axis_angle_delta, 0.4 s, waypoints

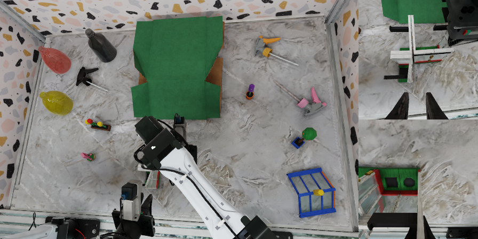R 223 -89 111, 0 -1 -100, 1 -100 1, 5. L 118 3 159, 69 -10 -71, -9 -99 5, 23. Camera 146 -210 844, 27 18 -95, 4 -98 -17

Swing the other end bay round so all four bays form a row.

right position: 0.0 0.2 0.0; rotation: 0.52 -0.01 -0.85 1.2; gripper: 0.0
left position: 0.9 0.9 0.3; rotation: 0.41 -0.87 0.26 4.5; gripper: 2.2
